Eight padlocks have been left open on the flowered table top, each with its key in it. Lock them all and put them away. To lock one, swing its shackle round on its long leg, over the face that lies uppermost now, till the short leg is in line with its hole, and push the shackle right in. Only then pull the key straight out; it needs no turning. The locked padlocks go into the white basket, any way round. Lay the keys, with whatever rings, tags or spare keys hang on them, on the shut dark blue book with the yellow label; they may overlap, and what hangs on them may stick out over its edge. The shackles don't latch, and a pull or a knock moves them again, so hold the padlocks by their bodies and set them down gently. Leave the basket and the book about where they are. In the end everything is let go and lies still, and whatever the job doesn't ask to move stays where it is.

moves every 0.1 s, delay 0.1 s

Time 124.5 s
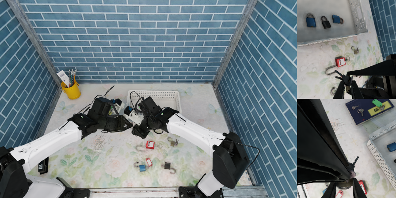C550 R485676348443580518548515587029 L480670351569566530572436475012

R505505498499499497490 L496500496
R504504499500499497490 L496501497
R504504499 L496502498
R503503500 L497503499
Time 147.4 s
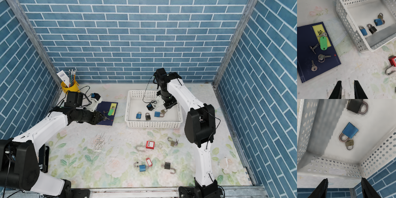C550 R526683386509597521453486587058 L443679366553572544583464458021

R458507431497513519500 L533458451487481469500
R458507434497515519500 L525469464488485476500
R458508432495515519500 L519478474490488483500
R457508431493515518500 L509490489492491490500
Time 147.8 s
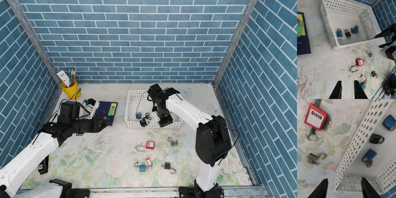C550 R517685361498599516462484591058 L453666351565560547575440472021

R457508430491516517500 L503498498494493495500
R457509429489516515500 L499502503496494498500
R458509427488516514500 L498503504497496499500
R461513431488516512500 L498502504499497500500
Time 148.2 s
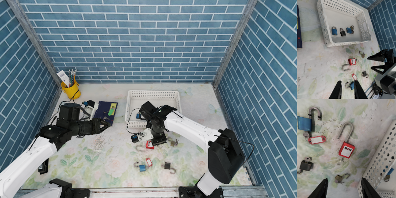C550 R507687339488599510471487595058 L454665349566559547573436477021

R464516434488515510500 L498501505
R471526452489515508500 L499501504
R477534468490514507500 L498502504
R483536486492512506500 L499501504
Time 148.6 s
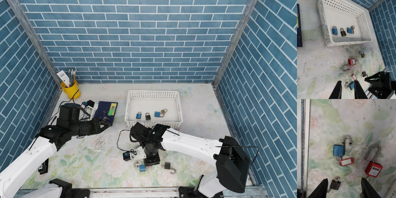C550 R500695317483599500481496598058 L454666349566559547573435479021

R484533496494509506500 L499501504
R483522500496506506500 L500500503
R485513501497504505500 L500499502
R487506501498503504500
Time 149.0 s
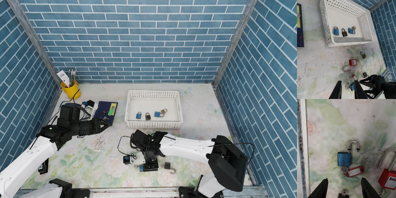C550 R499702316480598499487499599058 L454666350565560547574436480021

R490504500498502503500
R492505499497502501500
R494505498497501501500
R495505498
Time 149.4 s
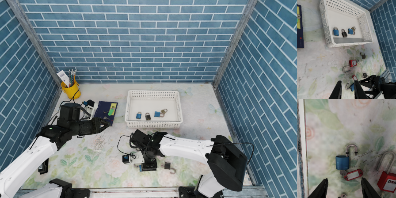C550 R497703317478598498488499599058 L454666350565559548574436480021

R496502499
R497500500
hold
hold
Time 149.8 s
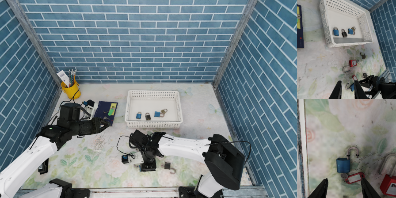C550 R496704316478597497489501599058 L454666350565559548574436480021

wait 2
R497508499
R496517498
R496525497
R499531496
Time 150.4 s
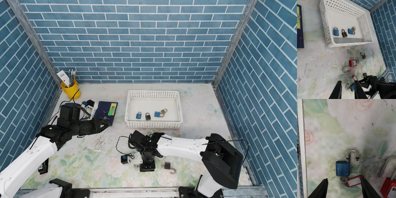C550 R495706316477597497489500599058 L454666350565559548574436480021

R500527498
R499521500
R498511501
R499506501
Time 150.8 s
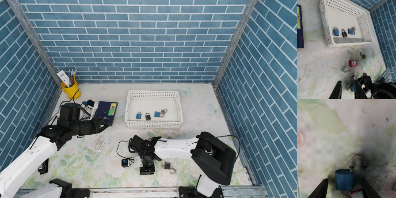C550 R495714315478598496489501599058 L454666350565559548574436480021

R501504499
R503504498
R504504497
R505504497
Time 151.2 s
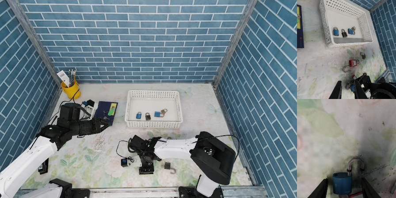C550 R494714316476597497489500599058 L454666350565559548574436479021

R504503498
R503502499
hold
hold
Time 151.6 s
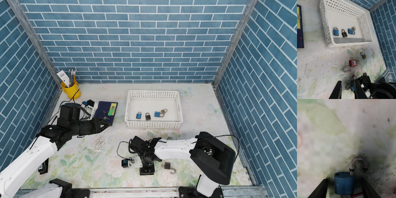C550 R495715315477597497489501599058 L454666350565559548574436479021

hold
hold
R500500501500501500460
R500500501500501500460
R500500501501501500461
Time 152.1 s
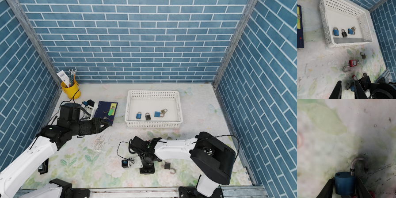C550 R495715315477597496489501599030 L454666350565559548574436479021

R501500501501501500471
R501500501501501500471
R501500501501500500471
R501488501 L507496493500500500492
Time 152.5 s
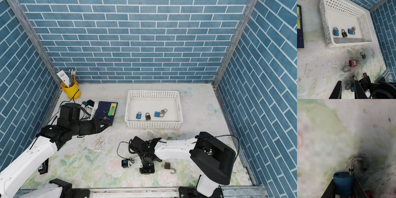C550 R495715315477597497489501599030 L454666350565559548574436479021

R501476501 L514493487499500500492
R499456504502497508490 L523489481499499500495
R494437509503494518490 L526488479499497500500
R487425528509488532490 L522496490499495500500
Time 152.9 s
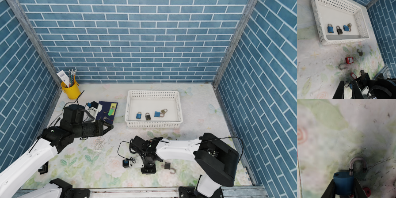C550 R497711315477597498489500599030 L460664345567559545573436475013

R484423543513482541490 L517503503499493500500
R481428555523476545490 L511510515499492500500
R476431560532471547490 L510515521500492500500
R472440553534472540490 L508514518500494499500
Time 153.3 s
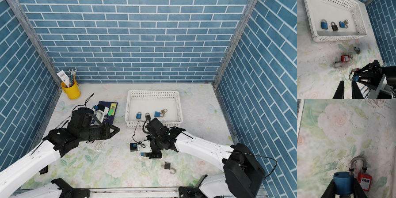C550 R496690332441580508484478596030 L467666344566561545574437477013

R470444547534474534490 L506510514501495499500
R467460532529479526490 L504503511501496498500
R467474523523483520490 L503501509501497498500
R475479514517488515490 L502502506501497499500
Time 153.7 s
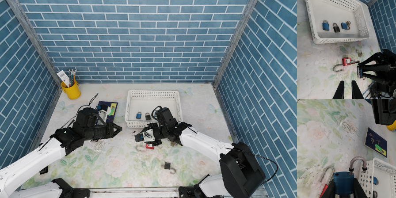C550 R489682344422561514477452585030 L469669346566560546574436478013

R484481508512491511490 L501502505
R490481504509493509490 L500503504
R492483503507494507490 L500503504
R493485502505495506490 L500503503
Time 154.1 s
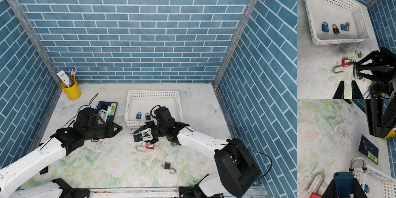C550 R487681346419557515476445580030 L469668347566559547574436478013

R494486502504496506490 L500503503
R495488502503497505490 L500502502
R496490502503498504490
R498493502502499502490
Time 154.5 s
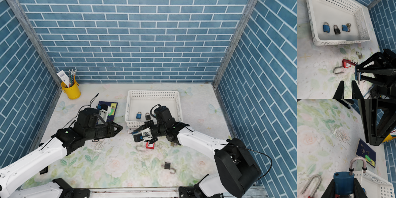C550 R485679345416553513475442578030 L469669348564559548574436480013

R499495502
R500497502
R500497503
R500497503
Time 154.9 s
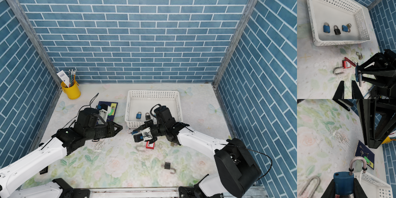C550 R485679345416552513475442577030 L469669348564559548574436480013

R500497502
R500498501
hold
hold
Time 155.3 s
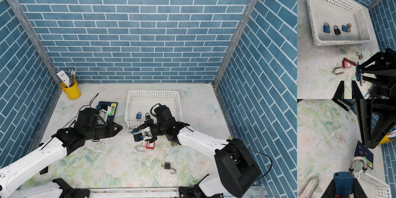C550 R485678346415552513476441577030 L469669348564559548574436480013

hold
hold
hold
hold
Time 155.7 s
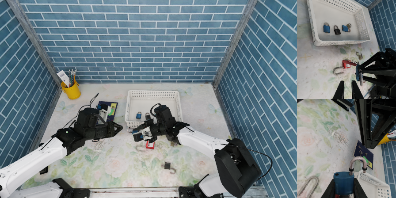C550 R485678346415552513476441577030 L469669348564559548574436480013

hold
hold
hold
hold
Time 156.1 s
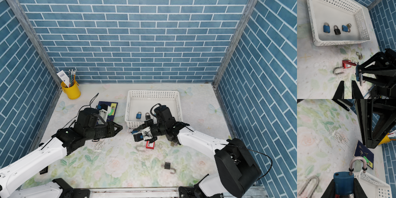C550 R485678346416552513476441577030 L469669348564559548574436480013

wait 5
L503502502490490491500
L506504505480479483500
L510507508470471475500
L511507510465466472500
L509505510467468473500
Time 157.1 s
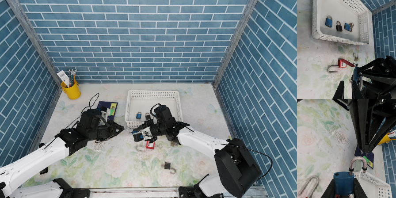C550 R485678346416552513476441577030 L471673348564560548564424511013

L507502507470471476500
L504499505480480483500
L502498504488487489500
L501497504495493494500
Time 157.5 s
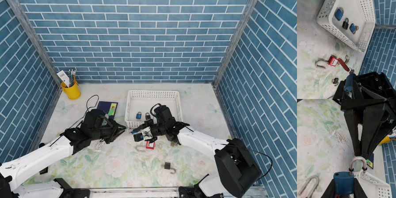C550 R485678346416552513476441577030 L473674349564560548544420541013

L500497503498495497500
L500498503499497498500
L500498503499497498500
L500498502
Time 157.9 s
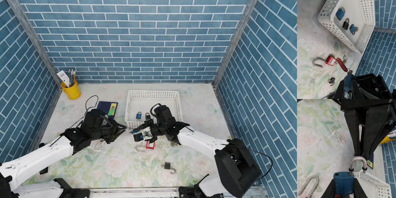C550 R485678346416552513476441577030 L473674349564560548541420544013

L499499502
hold
hold
hold
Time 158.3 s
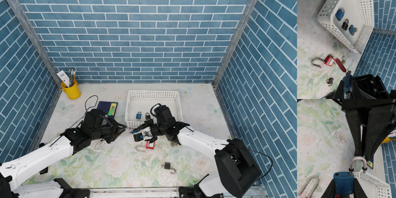C550 R485678346416552513476441577030 L473673350564559549539420545013

hold
L506500494500504500500
L513499489500507499500
L516499485500509499512
L517500483500509499512
L516499483500509499507
L517500481500509500500
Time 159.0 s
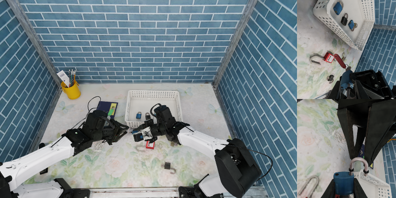C550 R485678346416552513476441577030 L476673347567559546541420543024

L516501480499509500500
L515502480499509500500
L507500482499508501500
L499498482499507502500
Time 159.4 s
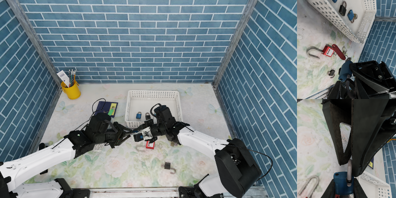C550 R485678346416552513476441577030 L481673342570558541544419539024

L495498485500505503481
L494496486500504503481
L492498490510507509491
L490500493519511516500
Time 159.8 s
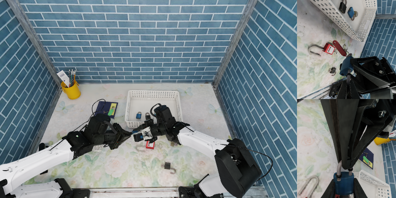C550 R485678346416552513476441577030 L480672340570559541547420537005

L490501493531524523500
R501501502 L490501494539535527500
R502503502 L493503499541538528505
R502503502 L498503502541538527500
